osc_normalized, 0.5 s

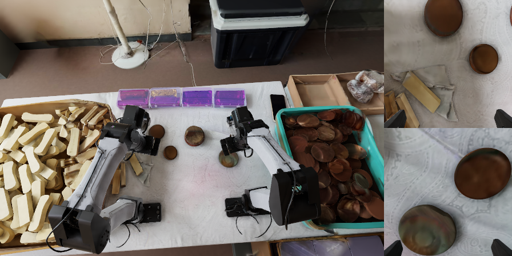R 235 -197 63, 16 4 -99, 21 -98 0, 94. L 231 175 141, 23 -5 -97, -23 -97 0, 94. Camera -86 -7 872, 47 -1 -88, -6 -100 -2

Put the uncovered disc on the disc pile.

[-0.151, 0.065, -0.072, 0.000, 0.001, 0.047, -0.99, 0.000, 0.000, 0.000, 0.000, 0.000, 0.000, -1.00]
